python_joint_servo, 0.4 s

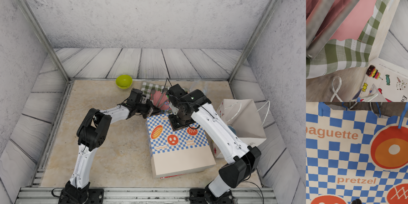R joints 33 95 100 -88 2 13, 263 -142 243, 13 4 -99, 33 -94 0, 0. L joints -28 134 89 5 43 -73, 451 -62 71, 18 -86 -47, 30 -41 86, 4. Camera -102 -17 959, 57 -1 -82, 0 -100 1
right.servo_j([0.576, 1.654, 1.754, -1.542, 0.038, 0.231])
right.gripper.move(0.000)
left.servo_j([-0.492, 2.335, 1.558, 0.079, 0.742, -1.276])
left.gripper.move(0.004)

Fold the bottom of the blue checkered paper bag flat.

right.servo_j([0.573, 1.616, 1.663, -1.479, 0.034, 0.233])
left.servo_j([-0.504, 2.307, 1.521, 0.102, 0.726, -1.284])
left.gripper.move(0.000)
